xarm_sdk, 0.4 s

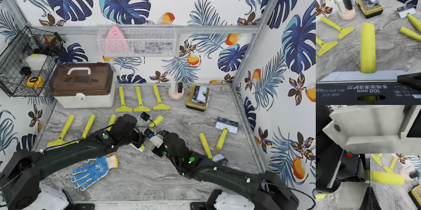R 272 -49 176, 77 53 -37, 64 -63 44, 1. L 298 -11 150, 55 -53 -65, -70 -72 0, 23. Camera -128 -61 883, 62 -1 -78, -1 -100 0
right.set_servo_cartesian([271.8, -49.1, 176.2, 130.3, -55.0, 89.8])
right.set_gripper_position(10)
left.set_servo_cartesian([298.5, -10.9, 150.0, 179.7, -49.8, -44.0])
left.set_gripper_position(210)

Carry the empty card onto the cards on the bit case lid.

right.set_servo_cartesian([277.5, -53.0, 181.5, 130.4, -54.9, 90.3])
right.set_gripper_position(0)
left.set_gripper_position(0)
